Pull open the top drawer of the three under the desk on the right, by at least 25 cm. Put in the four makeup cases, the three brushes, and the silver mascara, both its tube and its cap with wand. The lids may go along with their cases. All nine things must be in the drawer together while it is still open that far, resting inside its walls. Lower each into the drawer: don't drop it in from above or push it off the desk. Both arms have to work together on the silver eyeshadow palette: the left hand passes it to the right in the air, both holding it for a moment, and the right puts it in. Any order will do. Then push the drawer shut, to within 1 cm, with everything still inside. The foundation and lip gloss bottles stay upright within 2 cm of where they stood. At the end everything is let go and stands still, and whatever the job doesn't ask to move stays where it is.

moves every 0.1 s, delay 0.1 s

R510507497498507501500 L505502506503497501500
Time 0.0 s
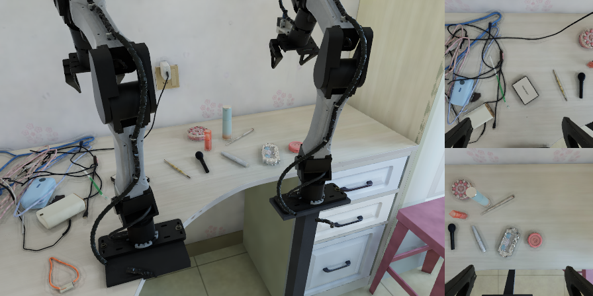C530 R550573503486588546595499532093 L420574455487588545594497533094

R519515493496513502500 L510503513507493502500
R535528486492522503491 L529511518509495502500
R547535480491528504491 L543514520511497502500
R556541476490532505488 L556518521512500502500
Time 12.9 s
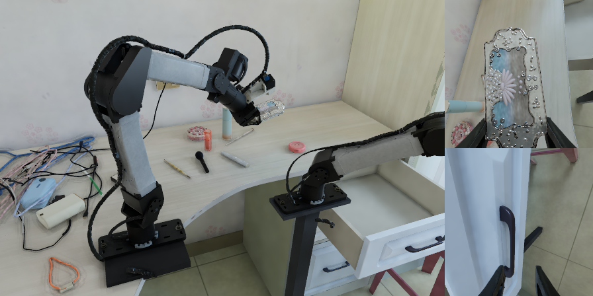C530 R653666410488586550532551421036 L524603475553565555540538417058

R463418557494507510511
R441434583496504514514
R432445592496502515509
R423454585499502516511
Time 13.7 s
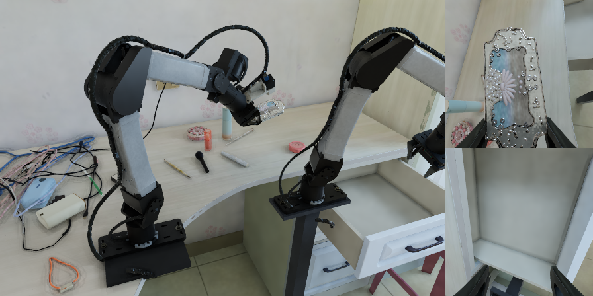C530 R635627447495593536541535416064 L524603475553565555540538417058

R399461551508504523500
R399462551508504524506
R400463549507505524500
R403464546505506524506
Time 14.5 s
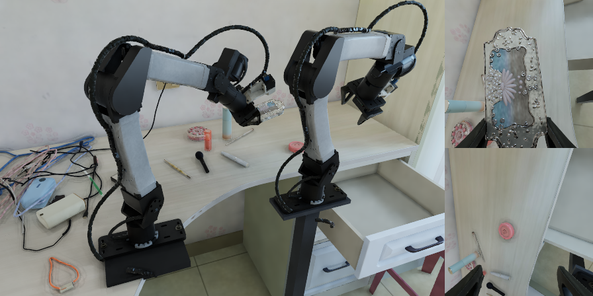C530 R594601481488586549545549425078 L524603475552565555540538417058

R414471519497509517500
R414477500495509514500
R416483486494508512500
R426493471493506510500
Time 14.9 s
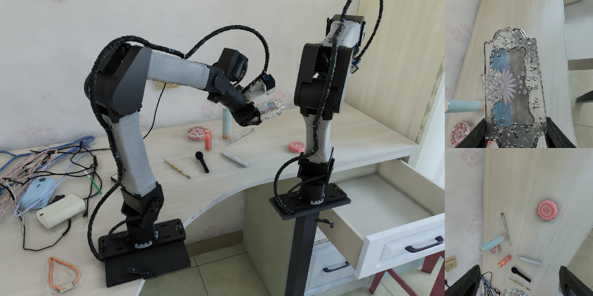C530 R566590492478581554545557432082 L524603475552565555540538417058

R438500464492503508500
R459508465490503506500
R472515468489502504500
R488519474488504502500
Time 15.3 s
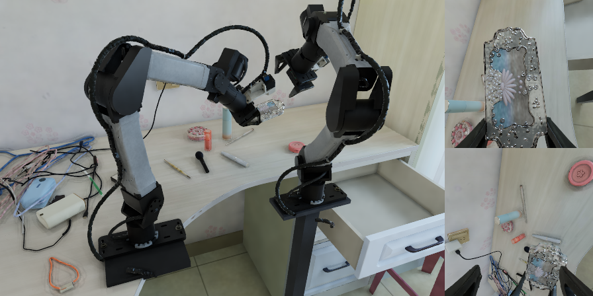C530 R544582486469576556546564439082 L524603475552565555540538417058

R498522479487504500500
R503522482487504499500
R503521482488503499500
R502521481488502499500
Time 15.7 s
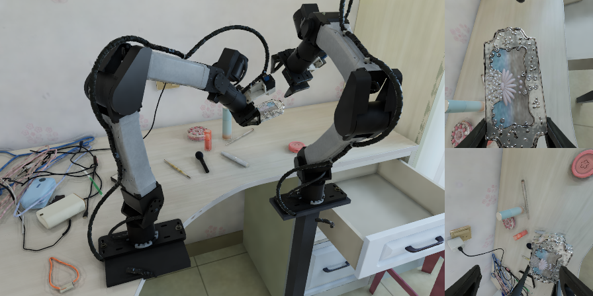C530 R542582485468576557544565438082 L524603475552565555540538417058

R502521481488502499500
R502519482489501499500
R502515484491500499500
R501509488494500499500
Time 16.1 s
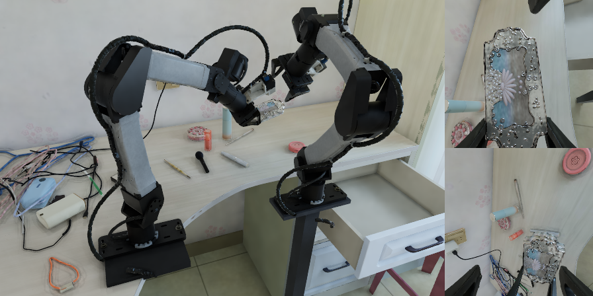C530 R542585483470579553543561433082 L524603475552565555540538417058

R501506491496500500500
R500503495
R500501498
hold
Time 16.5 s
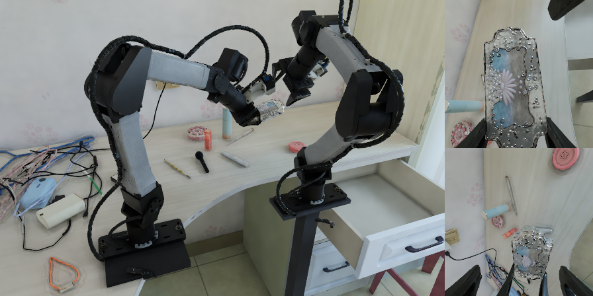C530 R542587480470582549543557430082 L524603475552565555540538417058

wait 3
R499499501
R499499501
R499499501
R499499501
hold
R497511503495497498500
R494523505490495496500
R492532507485494495500
R492535507484494495500
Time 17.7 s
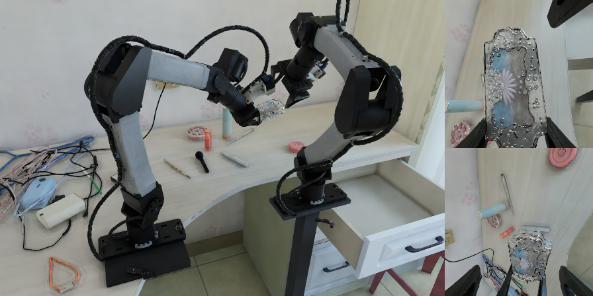C530 R541591481471585543545552428082 L524603475552565555540538417058

R494528506487495496500
R494522504490495497500
R496513501494496498500
R498506499497497498500
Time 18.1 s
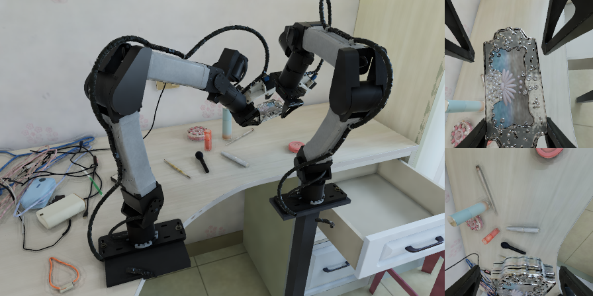C530 R539600483473592528550538422082 L524603475552565555540538417058

R499503498
R500503498
R501503498499498499463
R501502498499499499463
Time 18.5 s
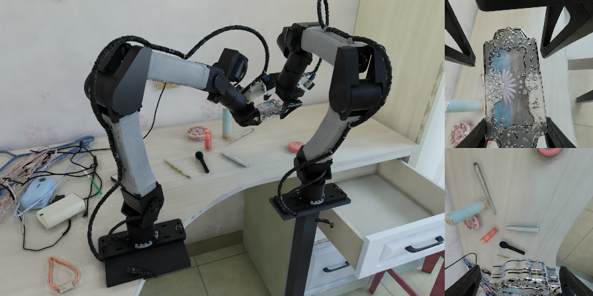C530 R539601483473592527551537422074 L524603475552565555540538417058

R501502498499499499480
R500501499499499499489
R500501499499499499489
R500501499499499499489
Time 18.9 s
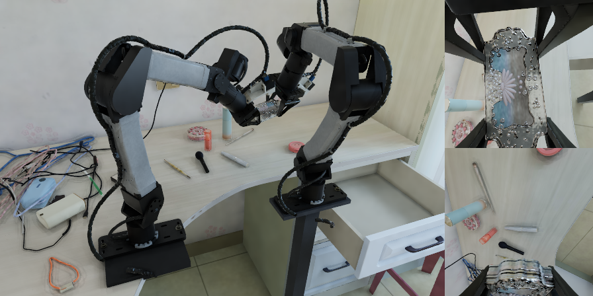C530 R539601483473593526551537422057 L524603475552565555541538417058

hold
hold
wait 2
L500499500500501500525
L501499500500501500525
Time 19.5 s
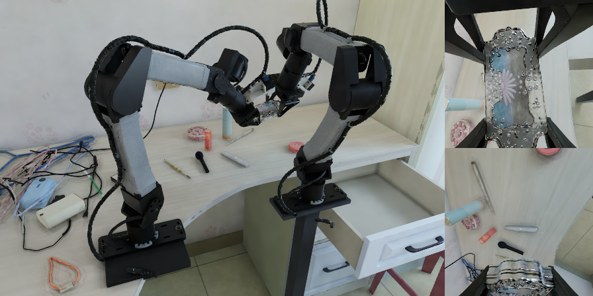C530 R539602483473593525552536422057 L524603475552566555541538417061

L501499500500501500517
R500498502
R500497502
R500497502
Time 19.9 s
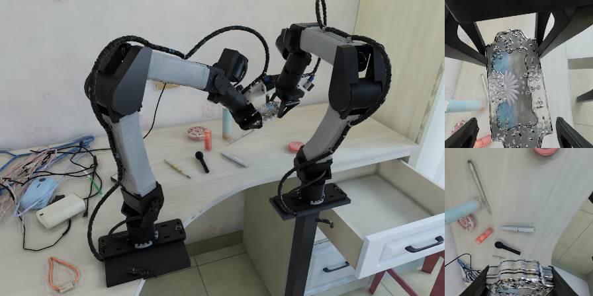C530 R539602482474594524553534423057 L524603475552566555539538416081

R500497502 L494491494
R499497502 L487483487
R499497502 L474472477500498500500
R499497502 L464462470
R508498502502492501490 L446467470497490500500
R517499503502483500490 L432480473493482502500
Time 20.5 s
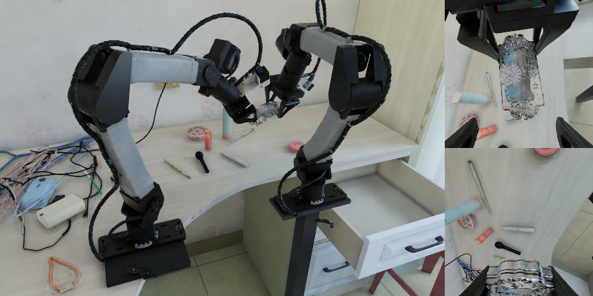C530 R539602483474594524553535423057 L518594469553563557541540418081

R540506499500481498490 L420496479489474503500
R555513492496481497490 L412506482486468503500
R565523478493482495490 L408512482485465502500
R565528467491481495490 L408515478484463501500
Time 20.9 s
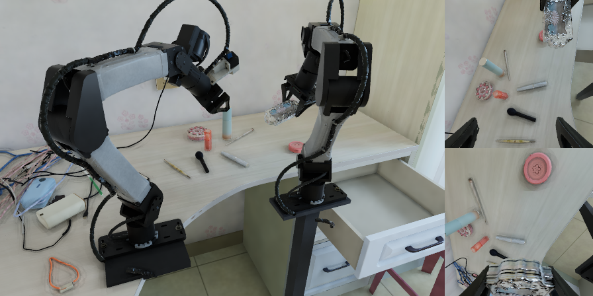C530 R556603485476594524558534426057 L495586464540564565560535428081

R563533458489480496490 L410515472483464499500
R563537454486481497490 L412514469483464498500
R564537453485481498490 L416512464484465496500
R564536452485482498490 L422508460486467494500
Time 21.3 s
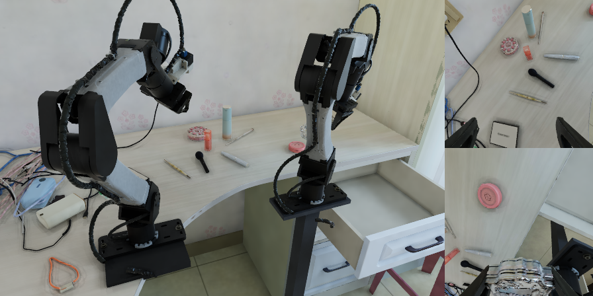C530 R581612476481597515563524426057 L464587459513572568585527455081

R563535451485482498490 L428503456488469493500
R563534453486483498490 L433501454490471492500
R567533456487484497490 L439500452491473491500
R571531458488485496490 L443501451492475490500
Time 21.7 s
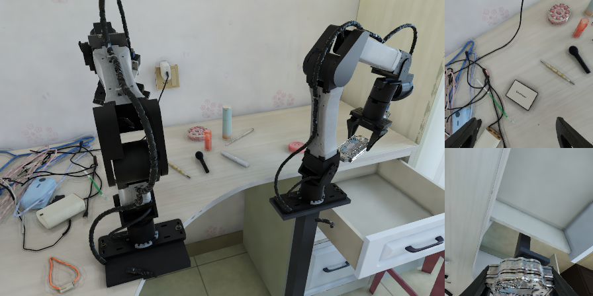C530 R603623462483599500569512429057 L435586446488577563598520495081

R574535462490487493490 L448502451493477488500
R573541465491489492490 L450503451494479487500
R561555471492491494490 L454501451496480488500
R551566477493494495490 L457499452498481489500
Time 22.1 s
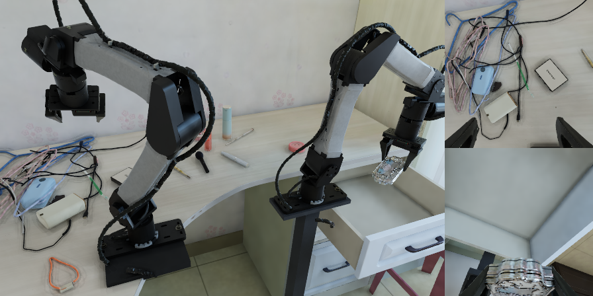C530 R627635451490599491574501432057 L411586429474583550595511531081

R530577484495495498490 L466498459499484490500
R515583489496496499490 L471499466500486491500
R497586491497497503490 L483498477501490493500
R489585492497497505490 L490498484502492494500
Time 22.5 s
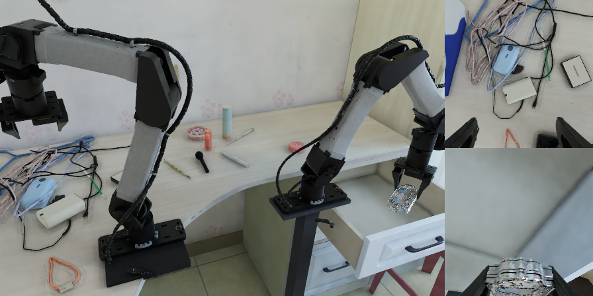C530 R637658447494599486576496435057 L395586415472587541586504551081

R487573492498498505490 L500499493502496495500
R486562492498499505490 L505499498502499496500
R487547493498499504490 L508499501501500497500
R487537494498499505490 L508499501501500497500
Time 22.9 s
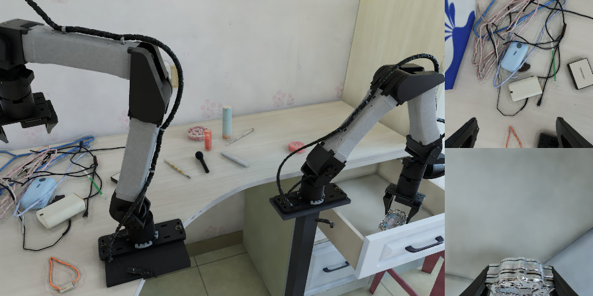C530 R636680446491598485576498436057 L392586412471587540583502556081

R484529493498499506490 L507499501501500497500
R481525492497499507490 L507499501501500497500
R482518493497499507490 L506499501
R483511493497499507490 L505500501
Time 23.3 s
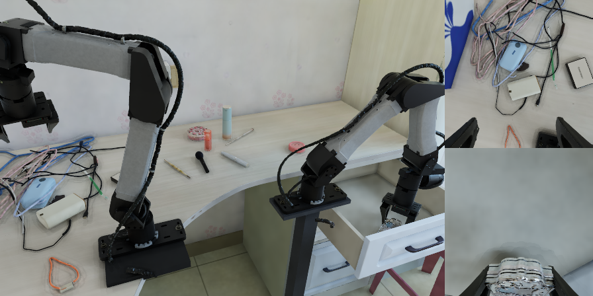C530 R635688446490598485576498436057 L393586412472587540583501555081

R485507493498499506490 L503500500
R485505493498499506490
R483505493497499506490
R482505493497499507490
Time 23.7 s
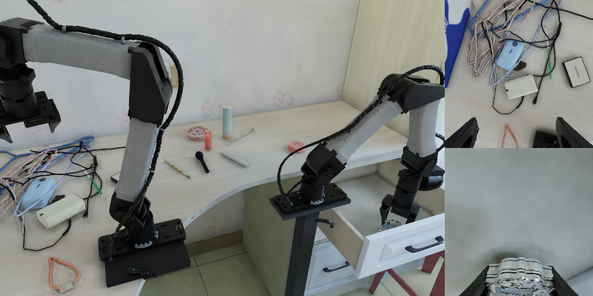C530 R636689446491598485577498436057 L394586412474587541583499555081

R482505493497499507490
R484504494498499506490
R487502495499499505490
R492500497499500503490
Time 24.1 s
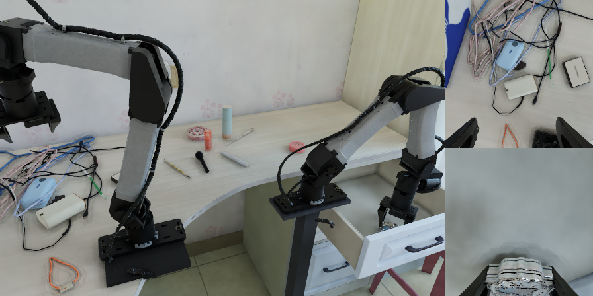C530 R633690445487598483577499436057 L394586412474587541583499556081

R496500499
hold
hold
hold
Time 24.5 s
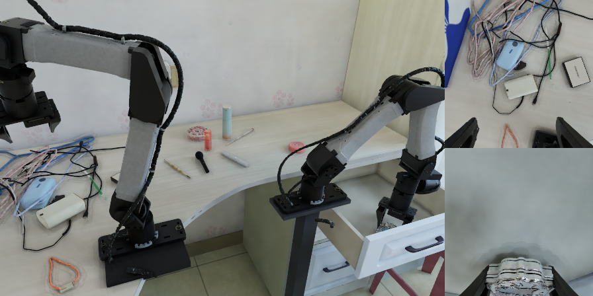C530 R631690444485597483577501437057 L394586412474587541583499556081

hold
R500500501500500500516
R500500501500500500516
R501500500500500500512
hold
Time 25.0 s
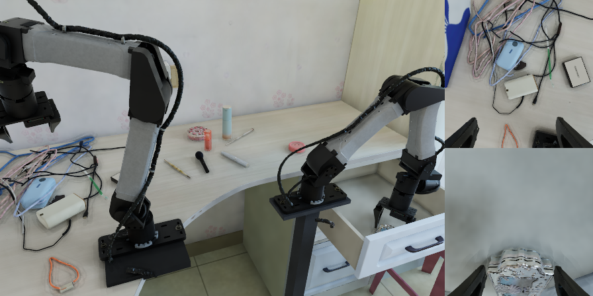C530 R631690444484597482577501437071 L394586412474587541583499556081

hold
R502500501
R492485499500500504500
R482470496498500508500
R482445496498500508500
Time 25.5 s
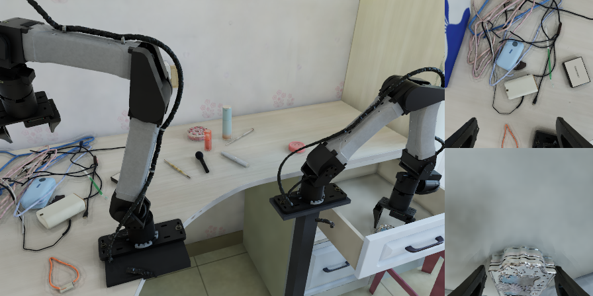C530 R629689443482597481577502437071 L394586412474587541583499556081

R488423498499500506500
R496410500501500502500
R498407502502500501500
R494410508504499498500
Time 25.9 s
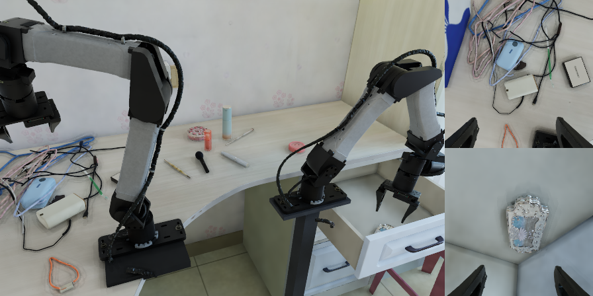C530 R628669443479596481577504437071 L394586412474587541583499556081

R489413514506497496500
R467426522509493495494
R450438531512490494494
R429457535514488496491
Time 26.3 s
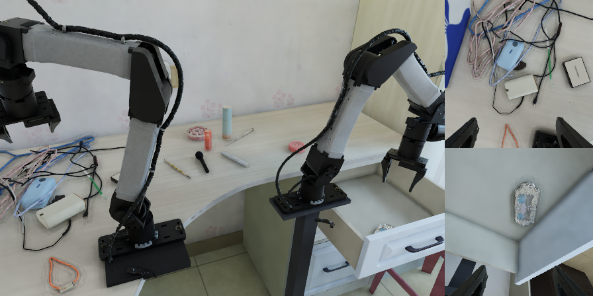C530 R625643447488598485580501440068 L394586412474587541583499556081

R418472535514488498494
R418481535514490498491
R421484536515492498494
R427484538516494497491
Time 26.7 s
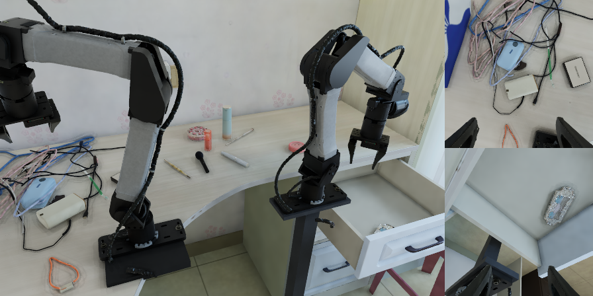C530 R600634457494600494590503457057 L394586412474587541583499556081

R429485540517494496494
R429485542519494497491
R428485543520494498494
R426484542521493501492
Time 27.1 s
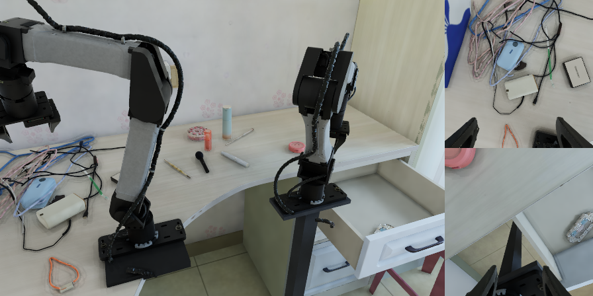C530 R575629469500600509597502477046 L394586412474587541583499555081

R424484542522492502494
R420484537523492504494
R417483534525492506500
R413482528525491509500
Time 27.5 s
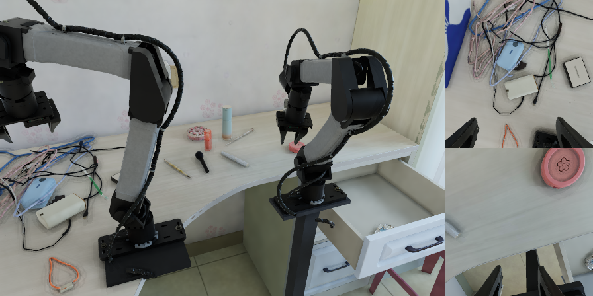C530 R548627476495597522600505502038 L394586412474587541583499555081

R411482524524491511500
R406481517523490513500
R401479512523488516500
R401481511521489517500
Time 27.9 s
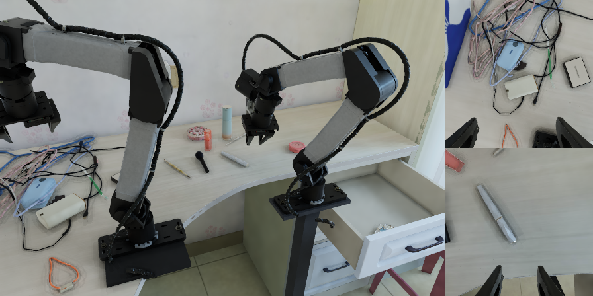C530 R521628476486594532596506526038 L394586412474587541583499555081

R403485511518490517500
R418493517514494514500
R430497521511497512500
R449496523509500511500
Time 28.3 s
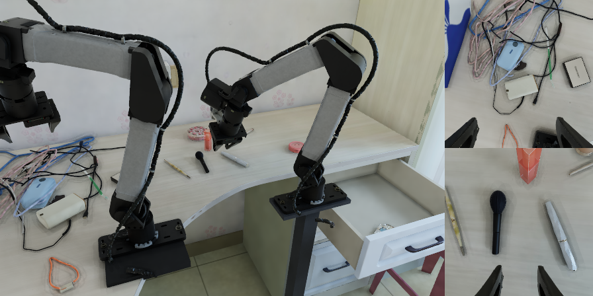C530 R497632474476590537591507542038 L394586412474587541583499555081

R461493522508502510500
R473487518507502510500
R478483515506502510500
R482481512506502509500
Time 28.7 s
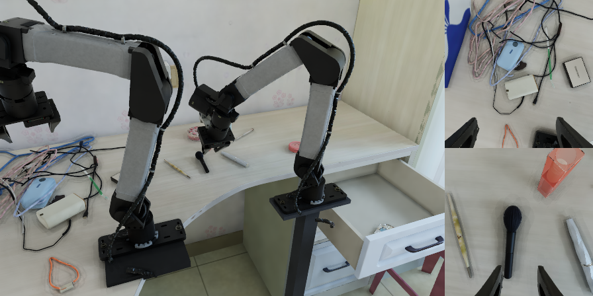C530 R490636477476589539591507542038 L394586412474587541583499555081

R484482511506501509500
R485483510505501508500
R486484510505502508500
R487485508505501507500
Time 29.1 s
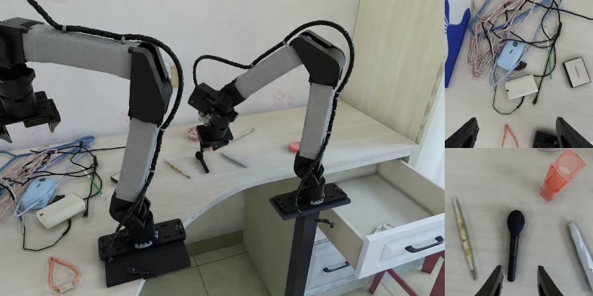C530 R488634478473588540590508542038 L394586412474587541583499555081

R491488506504501505500
R495492504502501503500
R498495502
R499497501
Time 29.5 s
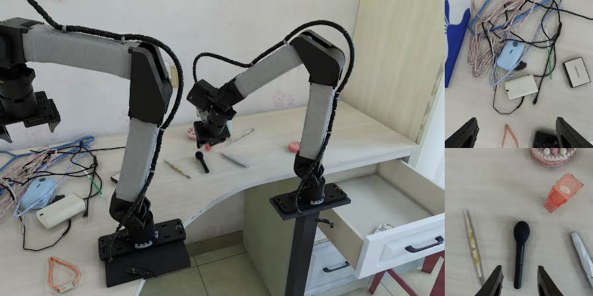C530 R485632480470585543590511541038 L394586412474587541583499555081

hold
hold
hold
hold
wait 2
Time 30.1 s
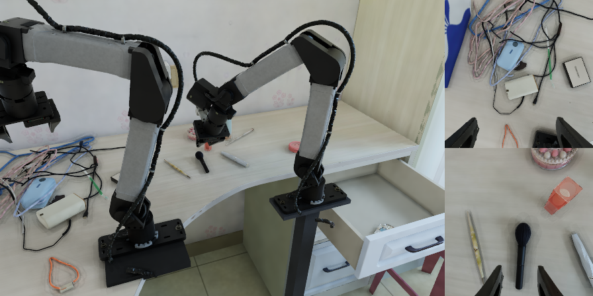C530 R485631480469585544590511541038 L394586412474587541583499555081

hold
R498511499498502496500
R496522499496504493500
R496534500494505490500
R500543498493505487500
R505541496494504488500
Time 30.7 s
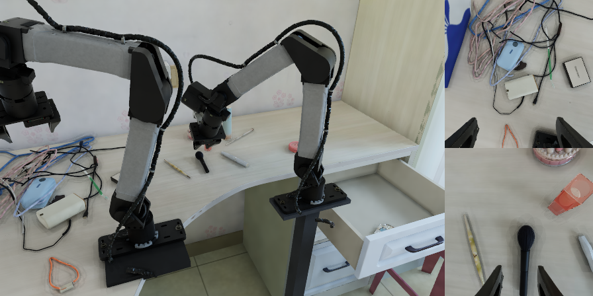C530 R483636481474587542592509538038 L394586412474587541583499555081

R505535496495502489500
R505529497496501491500
R505526498497501492500
R505520497498501494500
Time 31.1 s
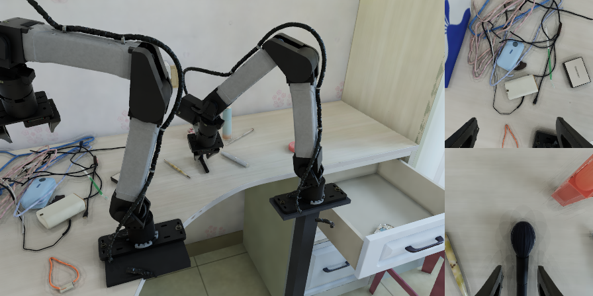C530 R483644481483591538594503535037 L394586412474587541583499555081

R505515497499500495500
R504511498499500496500
R504510498499500496500
R504510498499500496500
R504510498499500496500
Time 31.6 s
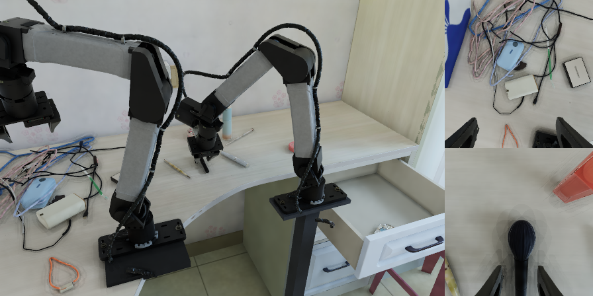C530 R483646480485591538594501535037 L394586412474587541583499555081

R504509498499500497500
R503505499
R502502499
R502502499
